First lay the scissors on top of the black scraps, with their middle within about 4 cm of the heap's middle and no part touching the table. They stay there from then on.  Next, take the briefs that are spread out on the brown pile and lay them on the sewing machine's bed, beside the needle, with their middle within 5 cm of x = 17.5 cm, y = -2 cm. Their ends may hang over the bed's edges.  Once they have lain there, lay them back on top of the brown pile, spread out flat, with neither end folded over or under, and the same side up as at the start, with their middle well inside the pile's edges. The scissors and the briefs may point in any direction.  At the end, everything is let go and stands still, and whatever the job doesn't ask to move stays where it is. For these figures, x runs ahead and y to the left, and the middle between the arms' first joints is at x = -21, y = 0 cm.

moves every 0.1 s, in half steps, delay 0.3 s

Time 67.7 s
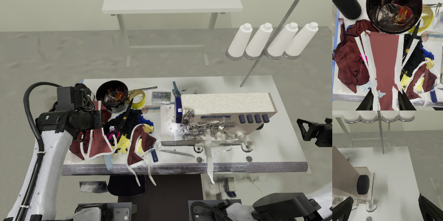C562 R624628309497554584600502502092 L428656320498590544599497511033

L439514486504520502490
L441516486504520502490
L443520488506520500490
L445524488504520500490
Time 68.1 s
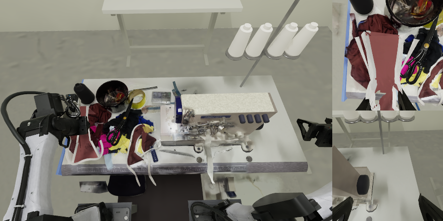C562 R624628309497554584600502502092 L415660316498590543600499509033

L466520496504518498490
L474520502504518498490
L476522504504516496490
L474522502502514496490
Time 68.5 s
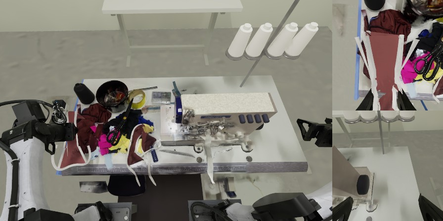C562 R624628309497554584600502502092 L406661312497590543600500507033

L478522503502512496490
L484518505502512496490
L486516507504510496490
L486514507504510496490
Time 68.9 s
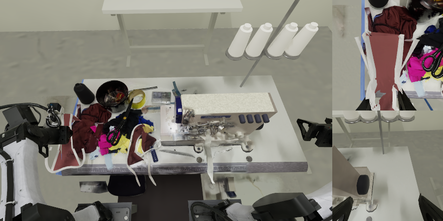C562 R624628309497554584600502502092 L400664310498590543600501503033

L486516507504510496490
L488516507504510496490
L491514509504510496490
L497512510504508494490
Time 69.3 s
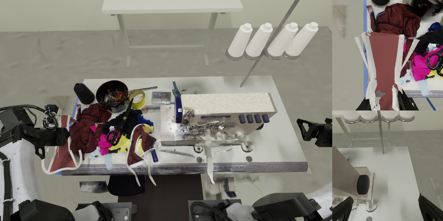C562 R624628309497554584600502502092 L397664309498590543600501502033

L499512510504508494490
L501510512504506494490
L501510512504506494490
L501510512504506494490
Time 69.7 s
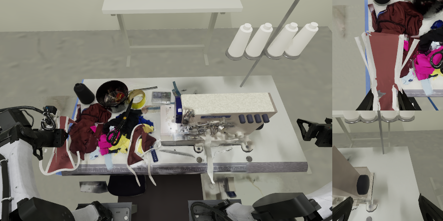C562 R624628309497554584600502502092 L396665308498590543600502501033

L501510512504506494490
L503506510504506496490
L503502508
L502500504
